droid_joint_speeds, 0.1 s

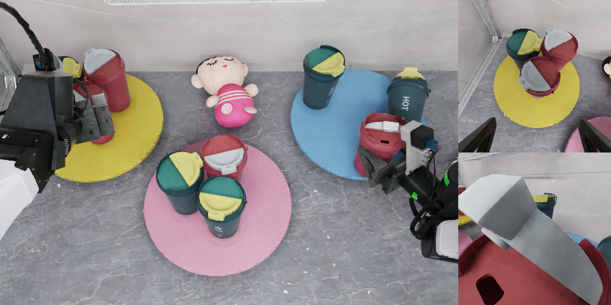R joints -11 116 39 71 -43 -2, 457 -272 125, 84 54 -8, 54 -84 -3, 77. L joints -9 90 77 -32 -18 -17, 445 289 236, 72 19 -67, 27 -96 1, 93. Camera -4 -6 866, 51 3 -86, 1 -100 -2

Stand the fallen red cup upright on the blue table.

[0.00, -0.01, 0.01, -0.03, 0.00, 0.01, 0.43, 0.00, 0.00, 0.00, 0.00, 0.00, 0.00, 0.00]
